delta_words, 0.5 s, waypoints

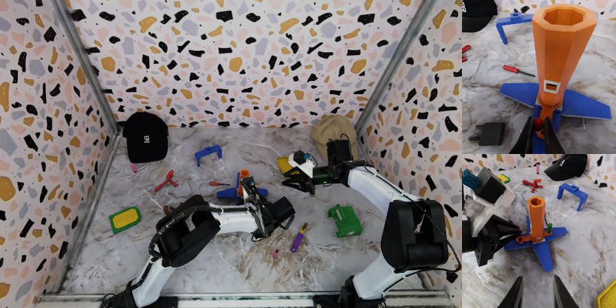R 208 703 496, -85 49 21, 24 -1 97, 30. L 66 793 473, -29 50 81, 95 2 32, 11. Camera 867, 2 76 65, 100 -3 0

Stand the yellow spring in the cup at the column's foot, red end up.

R right 0 open 1 L right 5 near 1 tipright 1 close 11
